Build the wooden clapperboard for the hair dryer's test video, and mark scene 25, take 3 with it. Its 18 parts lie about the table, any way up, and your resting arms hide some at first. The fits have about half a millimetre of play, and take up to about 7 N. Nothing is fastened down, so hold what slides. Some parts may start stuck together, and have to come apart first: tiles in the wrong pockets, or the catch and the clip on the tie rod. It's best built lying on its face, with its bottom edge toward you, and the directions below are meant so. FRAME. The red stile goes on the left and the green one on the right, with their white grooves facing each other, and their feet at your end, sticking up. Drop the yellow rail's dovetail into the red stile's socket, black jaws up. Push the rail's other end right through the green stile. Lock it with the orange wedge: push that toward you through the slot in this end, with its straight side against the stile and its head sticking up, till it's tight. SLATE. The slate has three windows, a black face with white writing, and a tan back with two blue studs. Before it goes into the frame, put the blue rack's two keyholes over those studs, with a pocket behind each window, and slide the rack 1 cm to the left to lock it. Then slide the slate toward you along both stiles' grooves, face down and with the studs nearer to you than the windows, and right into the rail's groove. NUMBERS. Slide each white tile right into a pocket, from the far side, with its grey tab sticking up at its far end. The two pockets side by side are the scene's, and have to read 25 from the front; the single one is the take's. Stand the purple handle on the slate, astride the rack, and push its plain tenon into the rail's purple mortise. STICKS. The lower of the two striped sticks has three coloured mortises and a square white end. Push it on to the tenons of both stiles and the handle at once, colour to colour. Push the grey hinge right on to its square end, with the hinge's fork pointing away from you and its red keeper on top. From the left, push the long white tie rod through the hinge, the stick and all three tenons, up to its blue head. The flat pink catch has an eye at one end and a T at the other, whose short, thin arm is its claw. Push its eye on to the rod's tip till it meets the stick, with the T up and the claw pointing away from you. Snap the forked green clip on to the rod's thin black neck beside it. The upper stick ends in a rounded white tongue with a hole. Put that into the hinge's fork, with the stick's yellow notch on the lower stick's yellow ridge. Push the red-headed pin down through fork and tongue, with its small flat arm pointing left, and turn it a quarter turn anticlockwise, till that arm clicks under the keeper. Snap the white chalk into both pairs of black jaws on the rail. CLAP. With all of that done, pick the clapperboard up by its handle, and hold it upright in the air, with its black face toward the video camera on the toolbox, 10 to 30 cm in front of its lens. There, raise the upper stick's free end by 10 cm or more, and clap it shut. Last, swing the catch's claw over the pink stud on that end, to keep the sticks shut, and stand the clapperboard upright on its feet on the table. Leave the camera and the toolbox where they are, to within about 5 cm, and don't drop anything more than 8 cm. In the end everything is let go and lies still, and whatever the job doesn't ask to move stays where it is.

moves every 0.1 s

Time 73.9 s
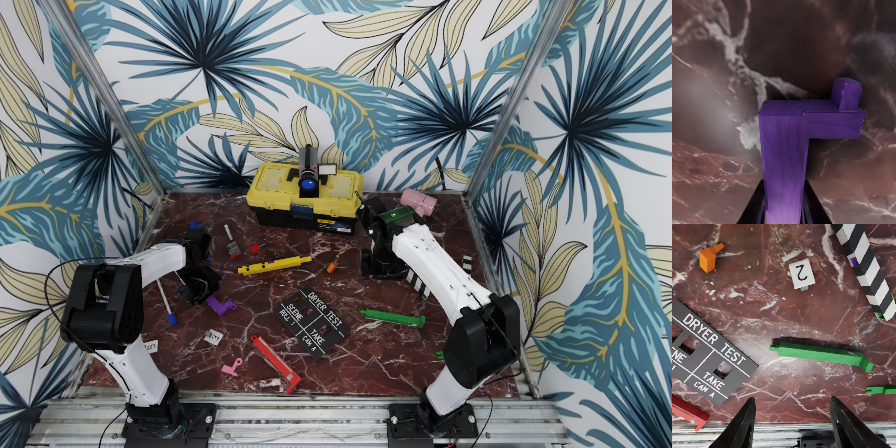C552 R532684345500600509600500498050 L414724349501600498561501579023

hold
hold
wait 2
L499486502
L497472503
L488471514501504500490
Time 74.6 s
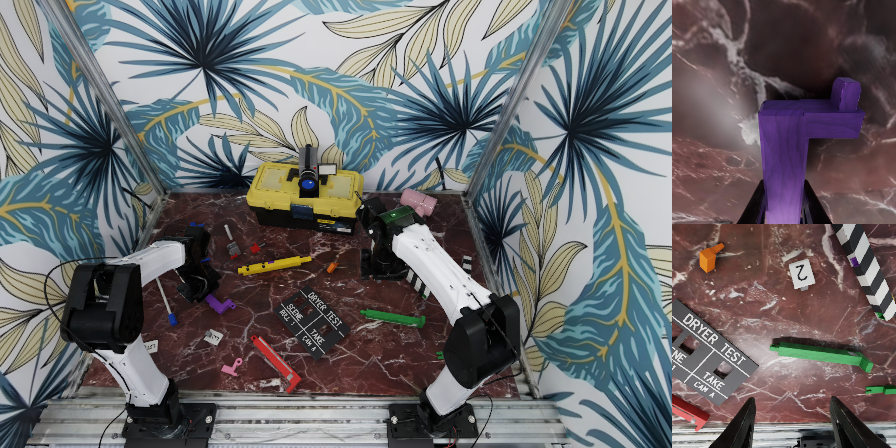C552 R532684345500600509600500498050 L414722350500600498562502578023

L479475525502507500490
L474482528501509500490
L472491527499511500490
L472494525499513500490
L471493527500513499490
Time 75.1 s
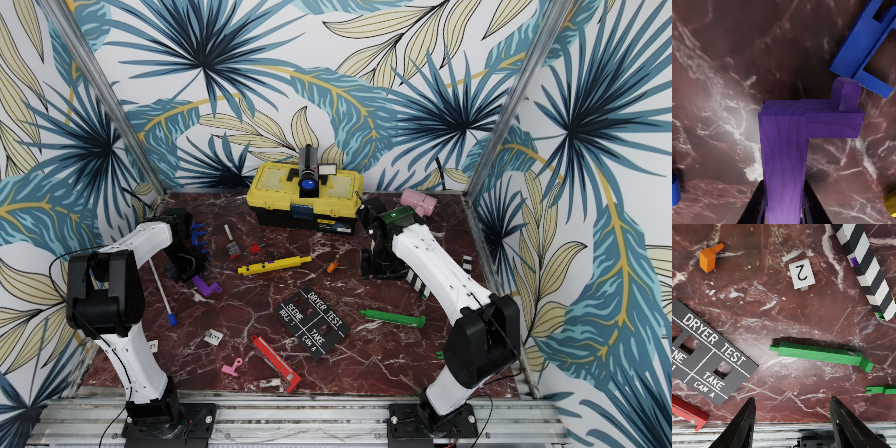C552 R532684345500600509600500498050 L403717363500600499569500572023

L481492519500510499490
L480492519501510499490
L478493519500511499490
L471493526500511500490
L477494519501508500490
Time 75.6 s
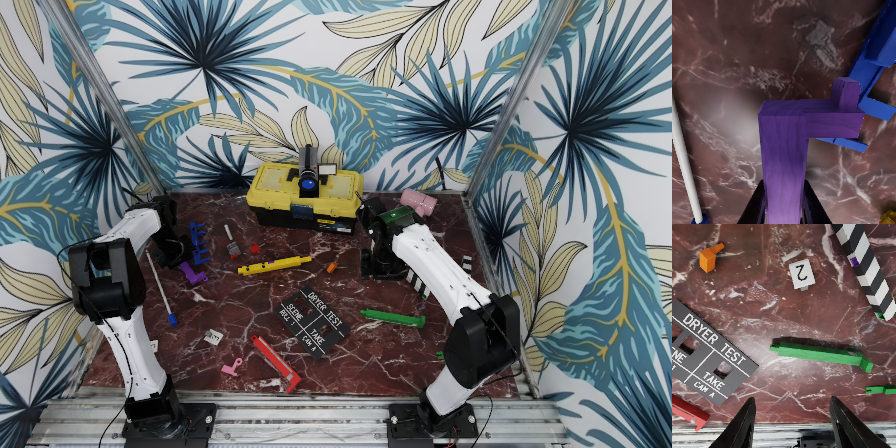C552 R532684345500600509600500498050 L392717373501600500577499564023

L477494516500508500490
L476493515500509500490
L467492524501510500490
L475493516501508500490
L478495512500508499490
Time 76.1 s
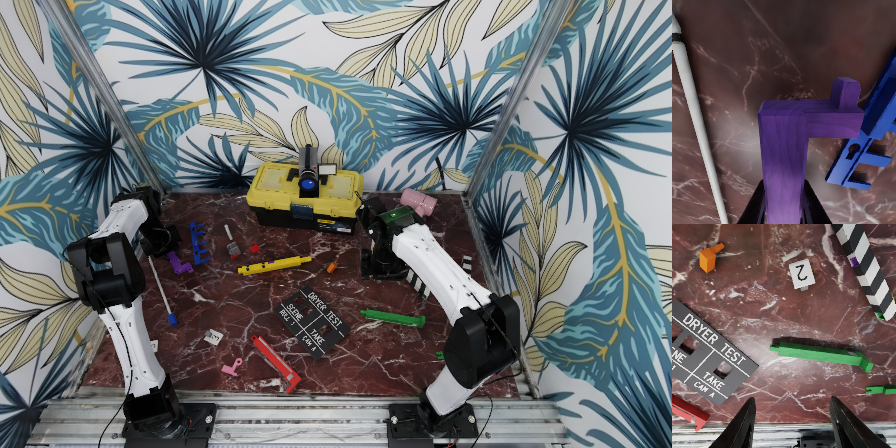C552 R532684345500600509600500498050 L381717381500600501582499557023

L483497509499508499490
L482498513500507499490
L481498511500506500490
L484497507500505499490
L491495504500504500490
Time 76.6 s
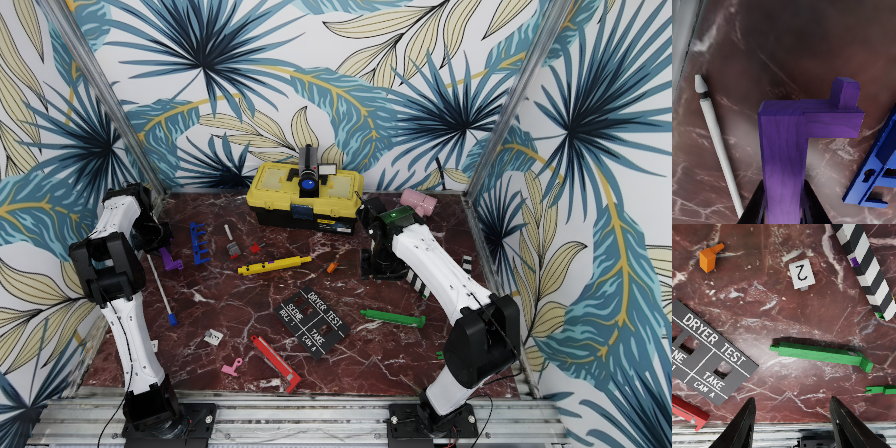C552 R532684345500600509600500498050 L373718385501600500586499550023

L497498502
L500501501
L501504502
L501507502
L500508502
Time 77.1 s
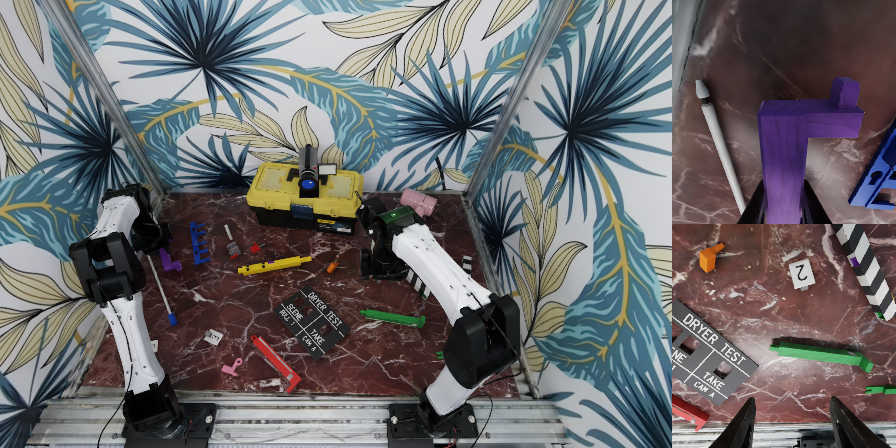C552 R532684345500600509600500498050 L372719385501600499587500549023

L500510502
L500508503
L500505502
L500502502
hold
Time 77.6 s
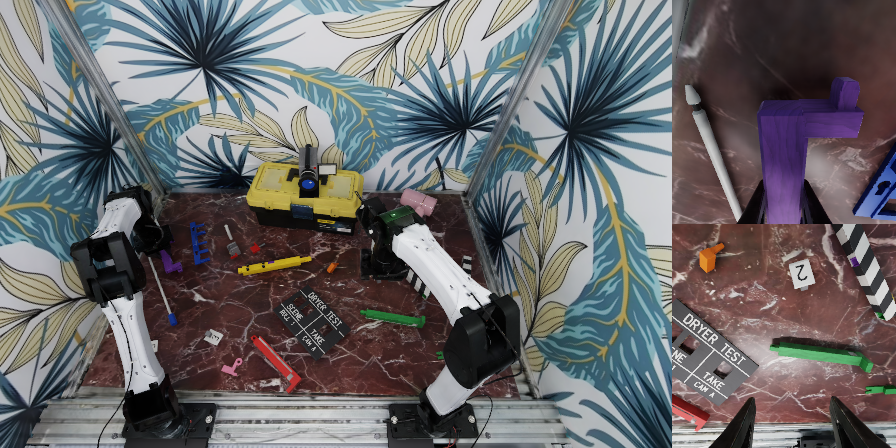C552 R532684345500600509600500498050 L372721385501600499588500548023

hold
hold
hold
hold
hold
hold
